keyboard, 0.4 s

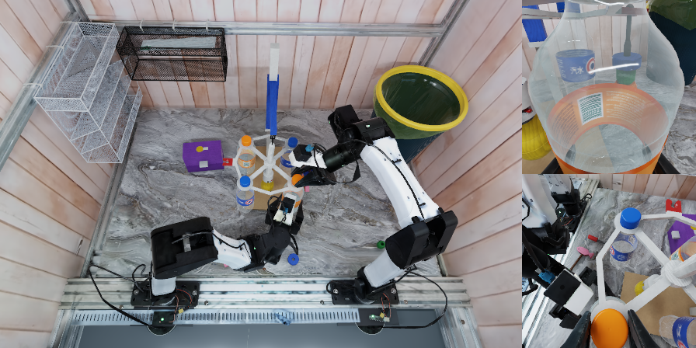R 103 670 378, -76 63 -16, -21 0 98, 29. L 97 806 375, 36 9 93, 93 2 -37, 56. Camera 947, 1 86 50, 100 -1 0

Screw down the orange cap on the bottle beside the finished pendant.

R> f8 w1 x6 L> x40
